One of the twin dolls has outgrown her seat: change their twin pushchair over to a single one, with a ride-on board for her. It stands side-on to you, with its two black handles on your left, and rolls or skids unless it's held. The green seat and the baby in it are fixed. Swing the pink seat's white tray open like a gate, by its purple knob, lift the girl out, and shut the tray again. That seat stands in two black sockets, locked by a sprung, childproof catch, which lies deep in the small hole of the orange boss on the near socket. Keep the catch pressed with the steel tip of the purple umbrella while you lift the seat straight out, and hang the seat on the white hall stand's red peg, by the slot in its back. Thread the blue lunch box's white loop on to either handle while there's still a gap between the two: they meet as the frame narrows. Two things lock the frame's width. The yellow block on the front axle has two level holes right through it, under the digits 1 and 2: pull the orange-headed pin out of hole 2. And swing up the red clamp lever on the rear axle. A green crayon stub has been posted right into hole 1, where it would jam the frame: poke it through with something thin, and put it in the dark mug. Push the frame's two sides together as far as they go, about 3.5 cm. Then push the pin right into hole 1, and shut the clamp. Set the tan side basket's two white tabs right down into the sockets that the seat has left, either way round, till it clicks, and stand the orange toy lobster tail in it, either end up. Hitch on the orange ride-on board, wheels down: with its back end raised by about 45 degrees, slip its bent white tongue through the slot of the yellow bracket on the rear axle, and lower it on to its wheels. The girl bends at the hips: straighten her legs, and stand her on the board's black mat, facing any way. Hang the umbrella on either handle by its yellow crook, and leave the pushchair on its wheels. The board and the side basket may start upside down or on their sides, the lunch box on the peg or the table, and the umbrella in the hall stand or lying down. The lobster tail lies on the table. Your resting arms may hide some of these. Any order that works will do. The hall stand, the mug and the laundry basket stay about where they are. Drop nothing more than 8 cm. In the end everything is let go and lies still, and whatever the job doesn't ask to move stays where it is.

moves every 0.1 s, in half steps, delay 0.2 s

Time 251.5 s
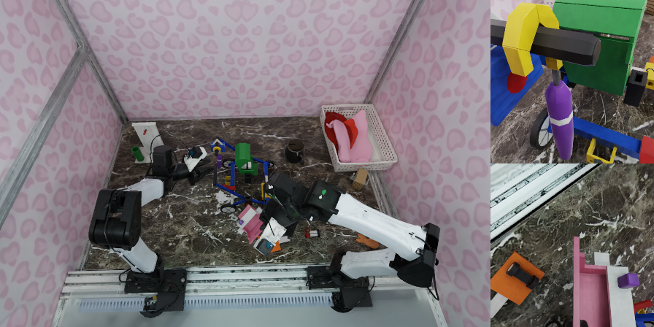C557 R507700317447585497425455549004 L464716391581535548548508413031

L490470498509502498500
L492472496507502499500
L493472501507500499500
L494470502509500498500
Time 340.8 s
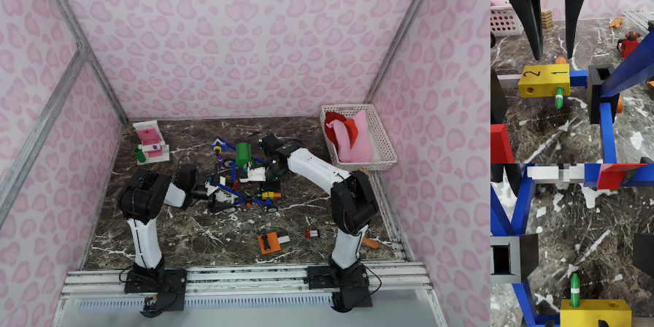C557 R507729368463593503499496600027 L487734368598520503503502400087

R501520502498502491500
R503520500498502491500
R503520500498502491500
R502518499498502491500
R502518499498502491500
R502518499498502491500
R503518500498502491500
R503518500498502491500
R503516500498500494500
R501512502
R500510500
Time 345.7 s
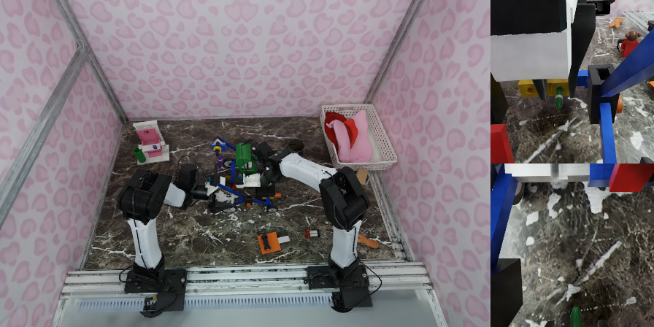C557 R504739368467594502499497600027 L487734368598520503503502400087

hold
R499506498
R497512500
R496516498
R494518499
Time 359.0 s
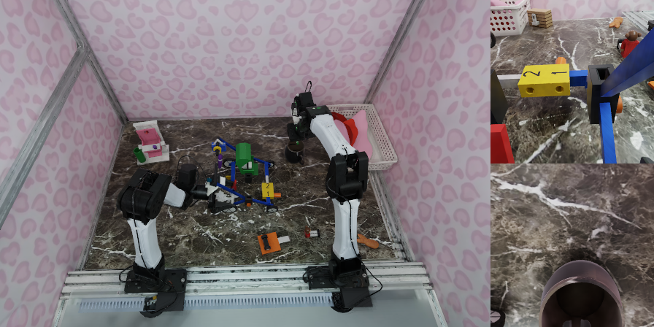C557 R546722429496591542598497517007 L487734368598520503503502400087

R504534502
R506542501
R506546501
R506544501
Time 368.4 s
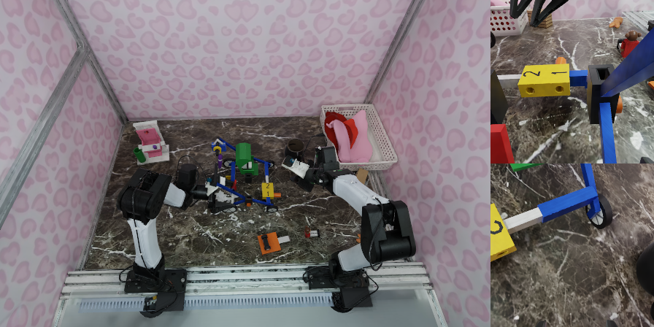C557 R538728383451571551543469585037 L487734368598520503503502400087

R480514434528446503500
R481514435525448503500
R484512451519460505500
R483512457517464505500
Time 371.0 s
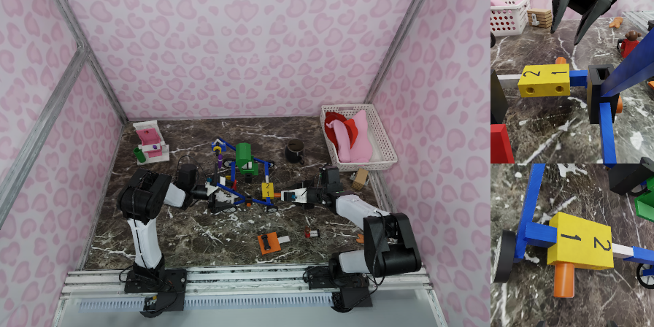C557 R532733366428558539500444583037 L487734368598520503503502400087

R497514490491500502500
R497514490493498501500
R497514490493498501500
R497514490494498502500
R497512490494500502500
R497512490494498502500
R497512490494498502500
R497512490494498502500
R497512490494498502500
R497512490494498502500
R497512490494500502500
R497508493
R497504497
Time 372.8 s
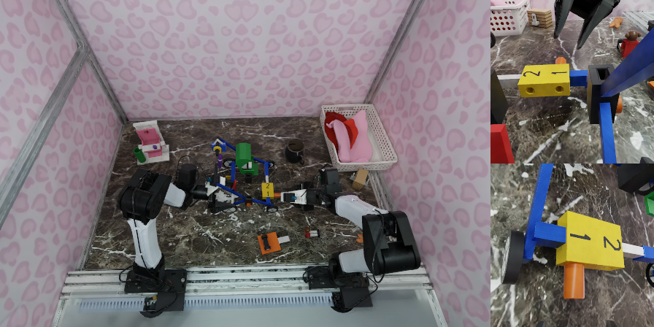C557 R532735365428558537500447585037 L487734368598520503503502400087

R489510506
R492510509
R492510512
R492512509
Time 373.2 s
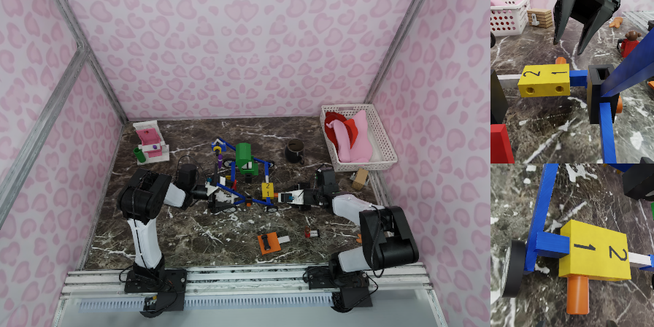C557 R529736365426558535500448585037 L487734368598520503503502400087

R496510511
R499508511
R502506509502504496500
R503504507
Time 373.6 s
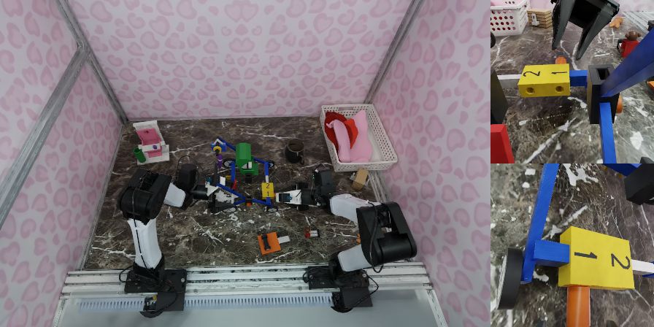C557 R527737365426557535500448585037 L487734368598520503503502400087

R505504506502504496500
R505504506501504494500
R505504506501504494500
R505504506
R505504506
R505504506
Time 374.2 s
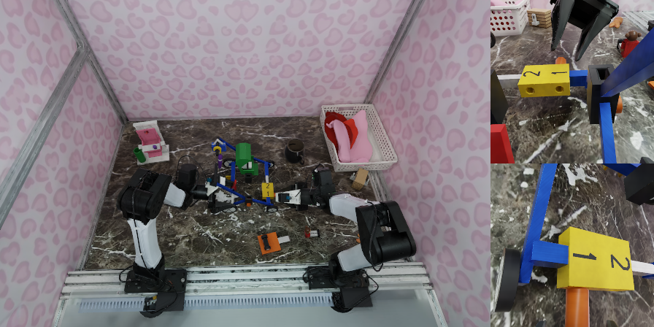C557 R527737366426557535500448585037 L487734368598520503503502400087

R504502505
R504502505
hold
hold
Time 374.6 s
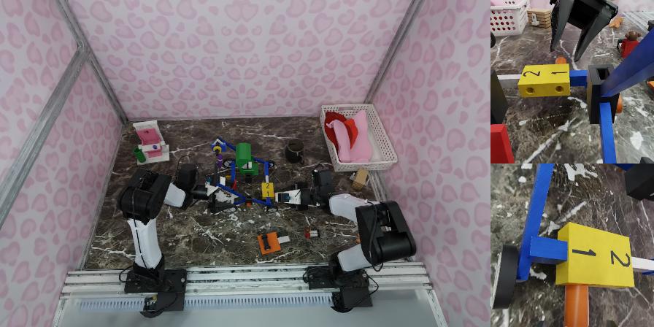C557 R527738366427558536500447585037 L487734368598520503503502400087

hold
R494504505
R488510507
R483512511
R483506517
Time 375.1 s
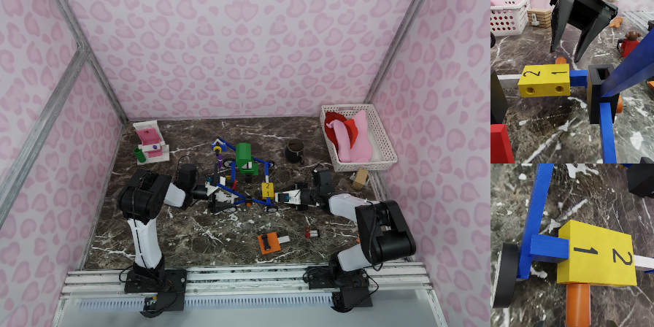C557 R527740366428560535499449586037 L487734368598520503503502400087

R487498518507502502500
R487496518507502502500
R485496520507502502500
R485498517505500503500
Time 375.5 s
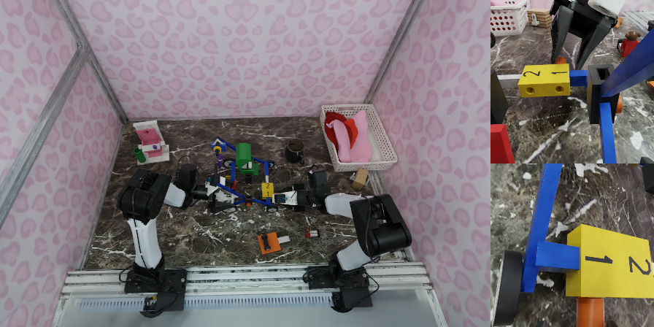C557 R525742366428560534499450586037 L487734368598520503503502400087

R488498517505500503500
R491492518507502502500
R491490518507500502500
R493488516507500502500
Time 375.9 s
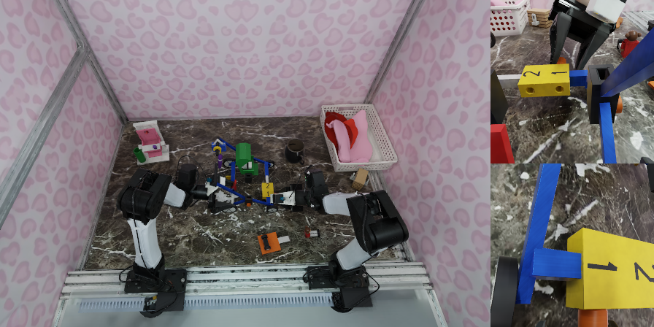C557 R524744367428560534499450587037 L487734368598520503503502400087

R494488515507500502500
R496488514507500502500
R494488512507500502500
R496488511507500502500
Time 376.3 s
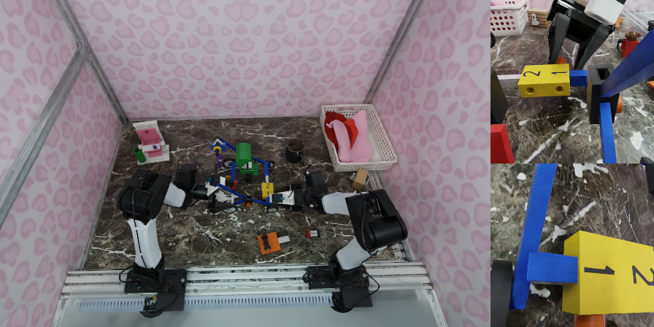C557 R523744367428560535499449586037 L487734368598520503503502400087

R496490511
R496490511
R498490510
R498492510
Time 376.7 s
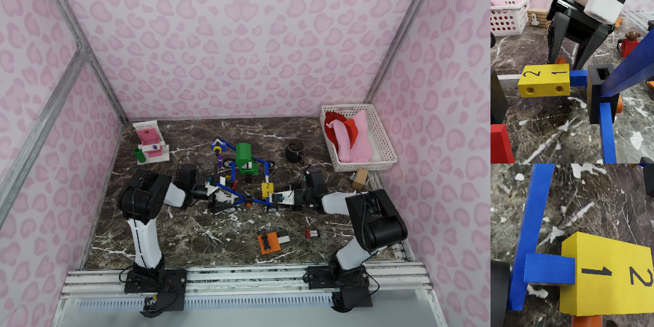C557 R523743367428560535499449586037 L487734368598520503503502400087

R498492510
R498492510
R498492510
R498492510
R498492507
R498492507
R498494504
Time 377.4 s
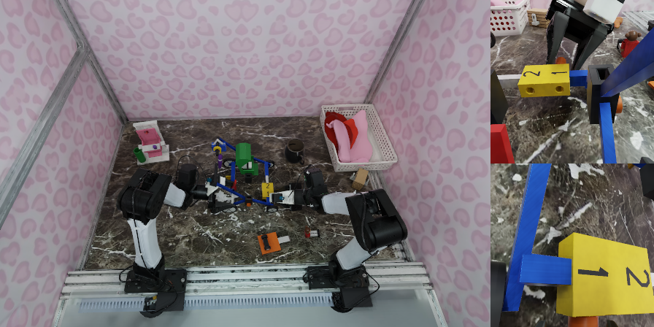C557 R523743368428559536499448585037 L487734368598520503503502400087

R498494504
R498496504
R498496504
R498496504
R500496503
R500496503
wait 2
R498498501500500500463
R498498501500500500463
R500498500500500500484
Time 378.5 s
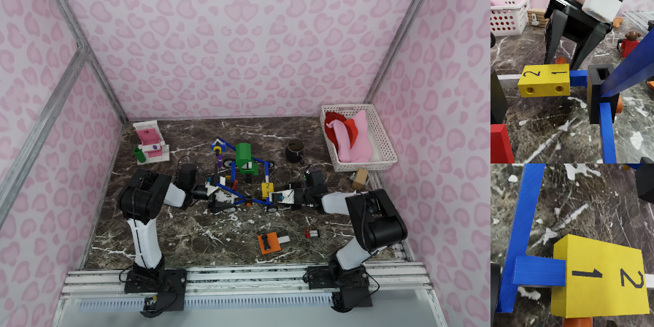C557 R523743369427559536500447585027 L487734368598520503503502400087

R500500500498500501485
R500498500498500501485
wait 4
R504500499
R510500500
R513500497
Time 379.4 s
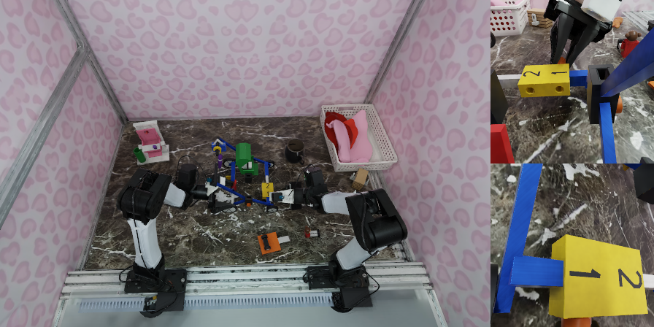C557 R523742369427559536500447585016 L487734368598520503503502400087

R517500499
R520500499
R520500499
R520500499
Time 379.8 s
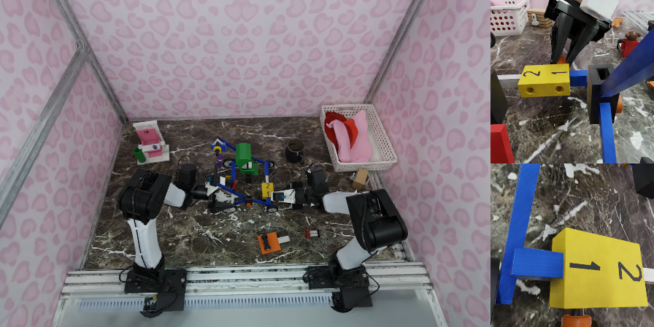C557 R524743369427558536501448586016 L487734368598520503503502400087

R520500499
R517500499
R514500499
R512500498
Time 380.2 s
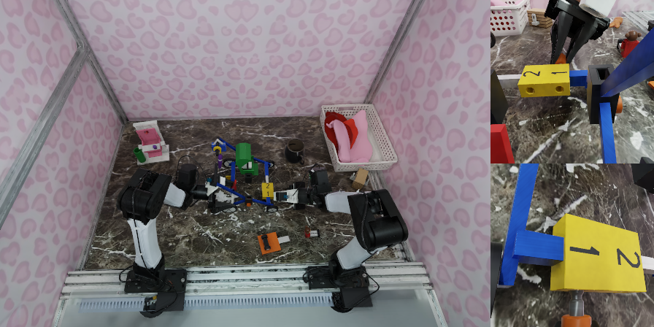C557 R526743369426558535500448586016 L487734368598520503503502400087

R512498498
R512500498
R509500498
R507498499
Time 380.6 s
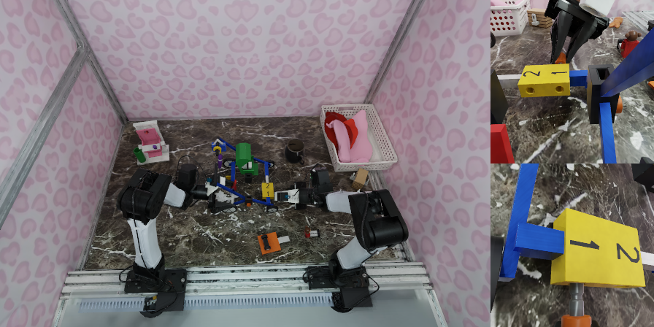C557 R527743369426558535500448586016 L487734368598520503503502400087

R507498499
R507498499
R507498499
R507498499
R507498499
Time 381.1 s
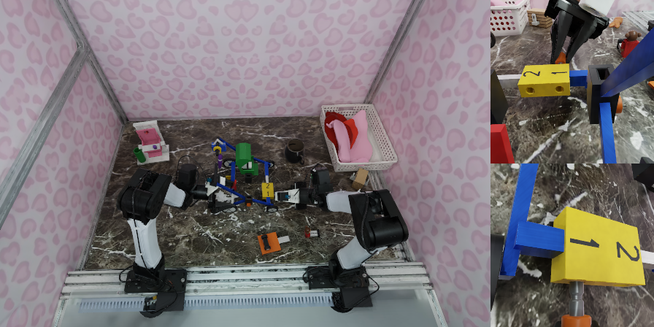C557 R527743369426558535500448586016 L487734368598520503503502400087

R506500498
R504500499
hold
hold
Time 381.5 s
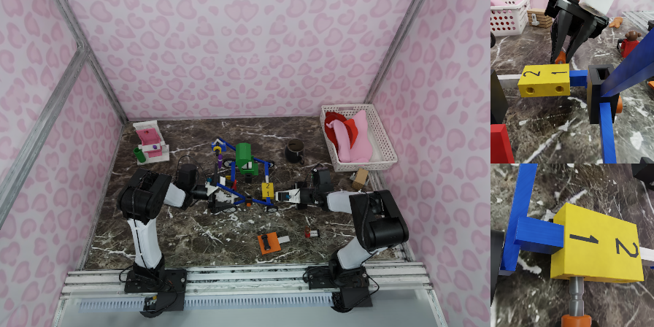C557 R528743369427558535500448585016 L487734368598520503503502400087

R502500499
R501500502 L500500503
R503500503
R504498505 L501500504
R502498509 L503500503
R502498512 L503500503
R501500514 L502500506500502500494
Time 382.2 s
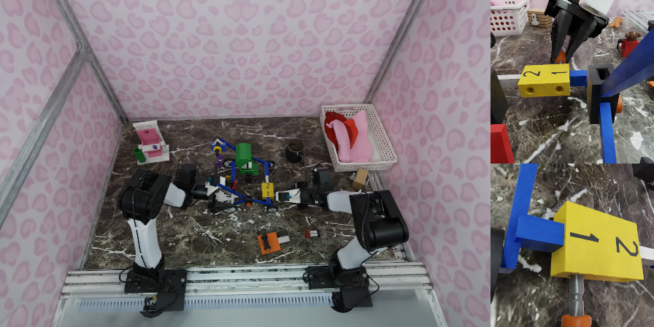C557 R528743369427558535499448585016 L487734368598520503503502400087

R499500518 L502500509500502500494
R501500520 L502500509500502500492
R498500520 L502500509502502499495
R499500521 L502500509502502499493
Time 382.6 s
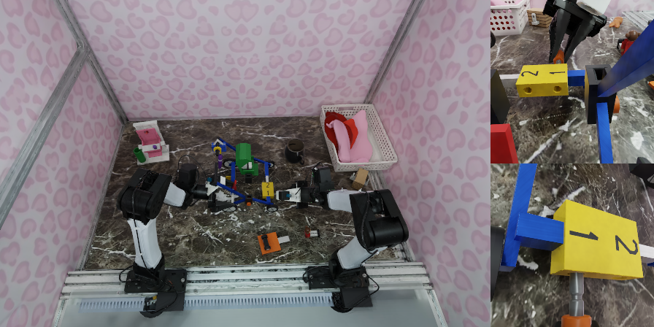C557 R529742370427559535499448586016 L487734369598521503502502400082

R499500521 L502500509502502499494
R499500521 L502500509502502499492
R498500520 L502500509502502499495
R499500521 L502500509502502499493
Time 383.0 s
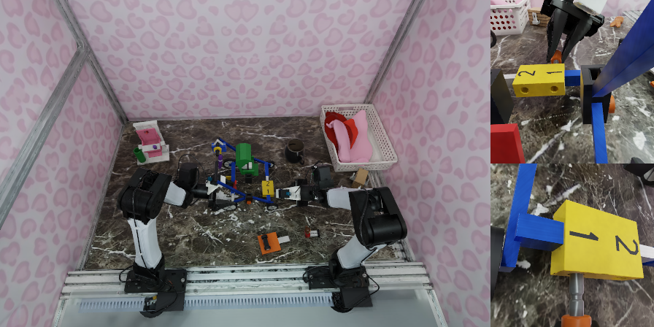C557 R529742372427559535499449586016 L487734369598521503502502400075

R499500521 L503500510502502499495
R498498522 L502500512502502499492
R499500521 L502500512502502499494
R498500522 L502500512504502499492
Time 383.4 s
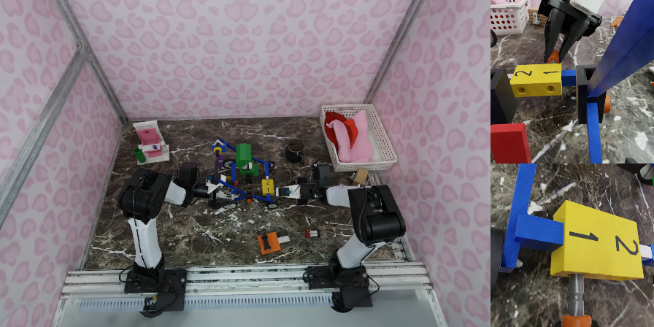C557 R529742373427559534499449586016 L488734370598521502502501400067

R498500522 L500500513506500498494
R499500521 L501500514507500499492
R499500521 L501498517509500498494
R501500520 L501498517510500500493
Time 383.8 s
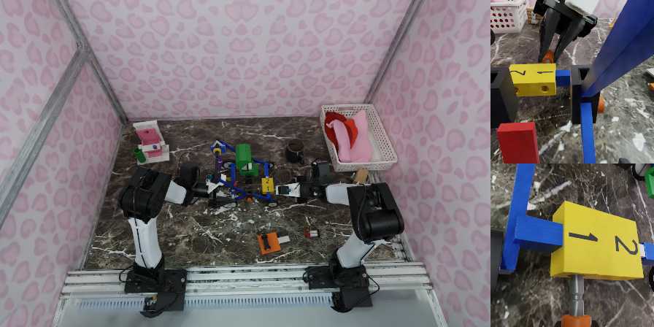C557 R529742375427559534499449586016 L488734370598521501501498400060

R499500518 L501498520513500500495
R499500518 L501498520513500500495
R500500516 L501498520514498499500
R500500516 L501498520516498500500
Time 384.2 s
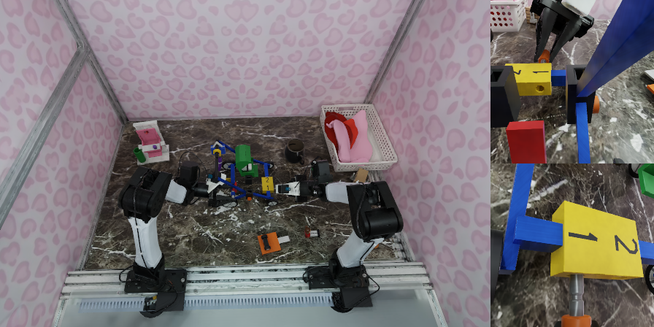C557 R529742376427559534499449586016 L488734370598521500501495400054

R498500514 L501498520516498500500
R498500514 L501498520516498500495
R498500514 L501498520516498500505
R500500513 L501498520516498500500
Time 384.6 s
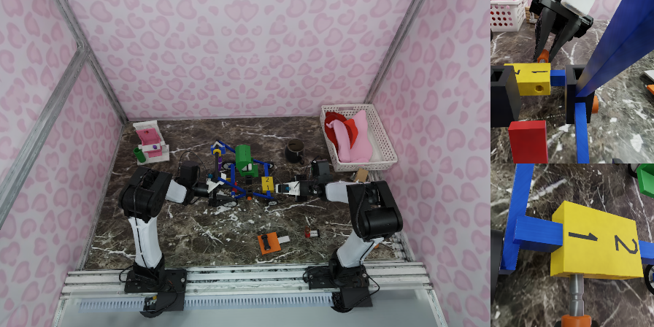C557 R529742376427559534499449586016 L488734370598521500501495400053

R500500513 L501498520516498500500
R500498513 L501498520516498500500
R500498513 L499498518516498500500
R499498511 L500498516516498500500
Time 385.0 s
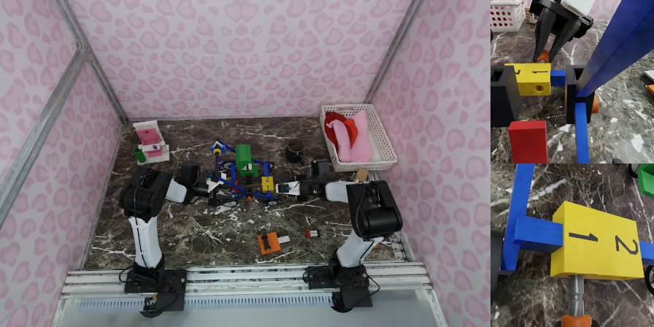C557 R529743376427559534499449586016 L488734371598520499500495400053

R499498511 L500498516516498500500
R499498511 L500498516516498500500
R499498511 L500498516516498500500
R499498511 L500498516516498500500
R499498511 L500498516516498500500
R500498510 L500498516516498500500
R500498510 L500498513516498500500
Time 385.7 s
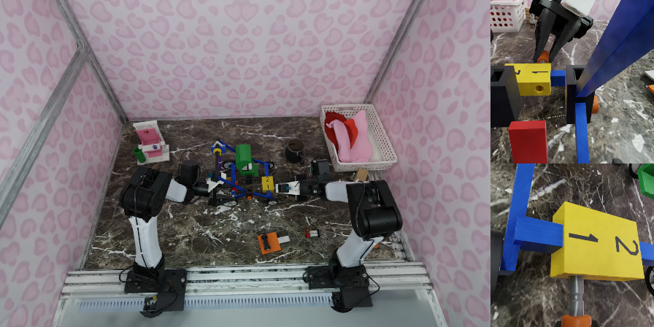C557 R528743377427559534499449586016 L488734371598520499500495400053

R501498507 L500498513514498502500
R501498507 L500498513514498502500
R501498507 L500498513514498502500
R501498507 L499498511516498500500
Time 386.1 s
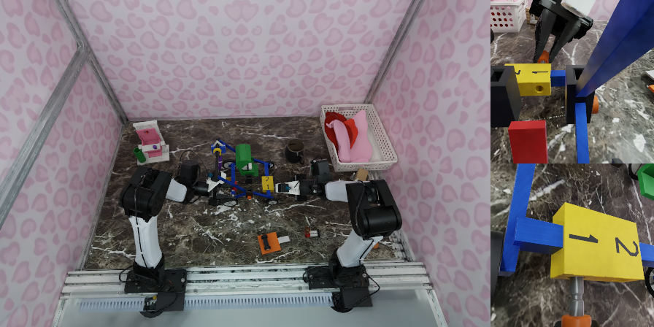C557 R528743377426558534499449586016 L488734371598520499500495400053

R501498507 L500498510516498500500
R501498507 L500498510513498500500
R501498507 L500496510514498499500
R502498506 L500496510514498499500
R502498506 L500496510513498500500
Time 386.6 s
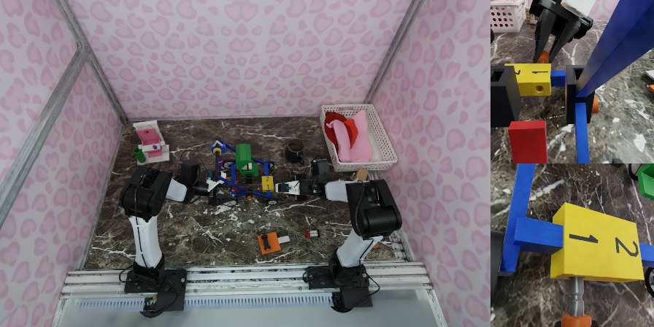C557 R528743377426558534499449586016 L488734371598520499500495400053

R501498504 L501496507513498500500
R501498504 L501496507513498500500
R501498504 L501498507513498500500
R503498503 L501496507513498500500
R503498503 L501496507513498500500
L501498507513498500500
L501496507513498500500
R495498504 L501496507513498500500
R488498502 L501498507513498500500
R483498501 L501496507513498500500
R481498502503500500490 L501496507513500500500
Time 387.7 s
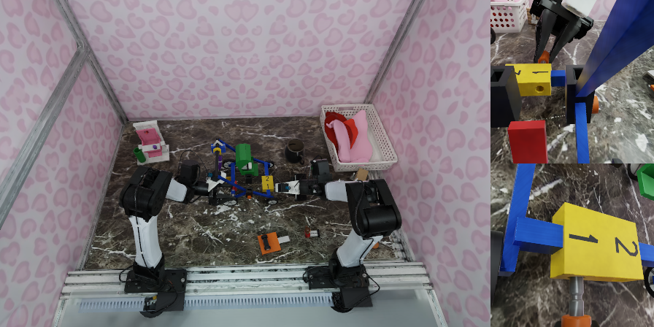C557 R528743377426558535499448586016 L488734372598520500501496400053

R480500501 L501496504513500500500
R479500499501496502490 L501498504511500501500
R476500496 L503498503510500500500
R476500496 L503498503510500500500
